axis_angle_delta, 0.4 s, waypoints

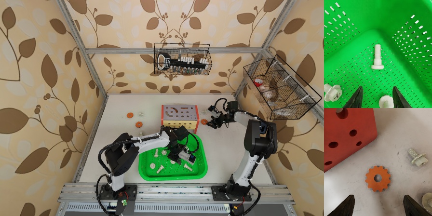R 442 -277 51, 39 50 -77, 79 -62 0, 72. L 156 -44 67, -26 -39 -88, -84 55 0, 45. Camera -112 57 875, 63 2 -77, 1 -100 -1

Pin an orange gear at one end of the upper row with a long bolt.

right position: 1.5 2.2 -3.0; rotation: -0.89 -0.36 0.27 0.2; gripper: 7.2
left position: -0.9 -1.6 -3.5; rotation: 0.97 -0.16 0.19 0.2; gripper: 4.5
